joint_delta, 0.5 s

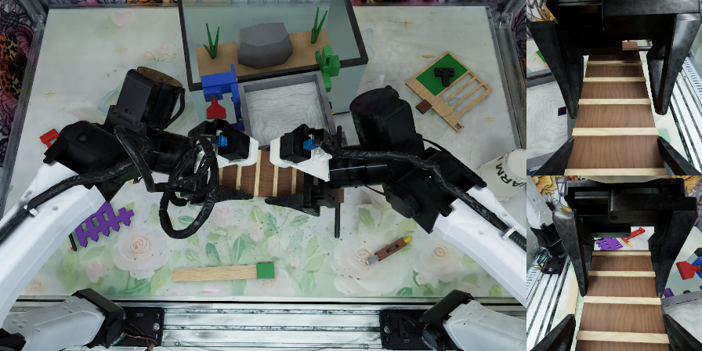R joints 35 74 60 -24 -44 -32, 218 -4 249, 6 90 -44, 100 -3 6, 78. L joints -29 77 70 -47 47 51, 223 41 247, 0 -83 -56, -99 6 -9, 72. Camera -1 3 844, 34 2 -94, 1 -100 -2

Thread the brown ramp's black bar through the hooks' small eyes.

R464470509439477466499 L501501501501511503459
